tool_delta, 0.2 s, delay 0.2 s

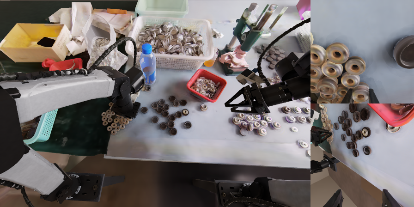R 253 400 198, -71 71 2, 71 71 -3, 52. L -123 528 222, -2 100 -2, 95 1 -30, 21. Camera 550, -2 88 47, 100 2 0

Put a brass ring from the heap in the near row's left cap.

R500500500500500500499 L511548467499502500494
